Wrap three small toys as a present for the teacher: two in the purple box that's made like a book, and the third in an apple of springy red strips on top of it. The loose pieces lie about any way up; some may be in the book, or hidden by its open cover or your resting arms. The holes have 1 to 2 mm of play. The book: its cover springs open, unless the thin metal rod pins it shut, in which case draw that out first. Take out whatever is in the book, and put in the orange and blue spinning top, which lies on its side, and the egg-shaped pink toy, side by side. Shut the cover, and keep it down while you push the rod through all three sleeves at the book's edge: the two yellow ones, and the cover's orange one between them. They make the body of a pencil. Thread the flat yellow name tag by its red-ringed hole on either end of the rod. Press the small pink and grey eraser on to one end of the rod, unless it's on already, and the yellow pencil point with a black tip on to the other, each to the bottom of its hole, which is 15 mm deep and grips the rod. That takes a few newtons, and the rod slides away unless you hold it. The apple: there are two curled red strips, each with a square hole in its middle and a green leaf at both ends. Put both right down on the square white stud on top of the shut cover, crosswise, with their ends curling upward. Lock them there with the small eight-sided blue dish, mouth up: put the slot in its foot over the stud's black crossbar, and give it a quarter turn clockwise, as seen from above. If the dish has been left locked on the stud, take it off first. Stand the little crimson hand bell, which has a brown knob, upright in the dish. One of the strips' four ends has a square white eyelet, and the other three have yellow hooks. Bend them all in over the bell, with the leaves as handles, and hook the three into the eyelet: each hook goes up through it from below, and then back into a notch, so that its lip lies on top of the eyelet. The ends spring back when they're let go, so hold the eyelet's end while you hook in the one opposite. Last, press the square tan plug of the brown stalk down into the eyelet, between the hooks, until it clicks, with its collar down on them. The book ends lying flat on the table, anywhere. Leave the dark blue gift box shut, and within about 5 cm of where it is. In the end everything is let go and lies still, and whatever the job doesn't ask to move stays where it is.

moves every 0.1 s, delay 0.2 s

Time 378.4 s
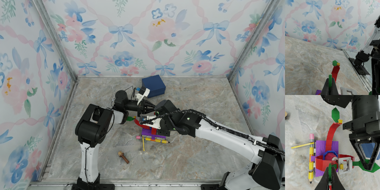C552 R512679345459581541515461591003 L520676366598497482482467407003

R500498498
R501498499
R501498499
R501498500500500500521
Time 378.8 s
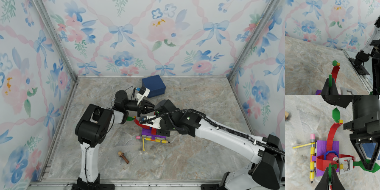C552 R512679345459582540515462591005 L520676366598497482482466408003

R501498500500500500521
R501498500501500500516
R497498501 L501499503
R497498501501500503500 L501498504
R496498501501500503500 L501498504
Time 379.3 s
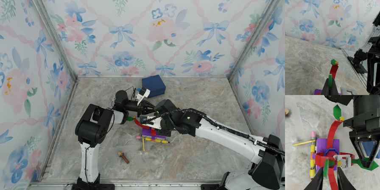C552 R513679345462583540514462591023 L520677365598498480480467408003

R496498501501500503500 L500499504
R497499501 L501499503
R498499501 L501499503
L501499502
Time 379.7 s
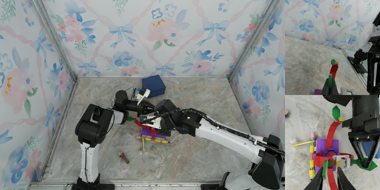C552 R512678345460582541515461591023 L520677365598498480480467408003

R501502499 L500499502
R501503499 L500498502
R501502499
hold
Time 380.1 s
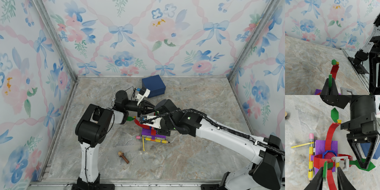C552 R512678345460581542515461591023 L520677365598497481481466408003

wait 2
R502495497
R504490493
R507486491
R510483490
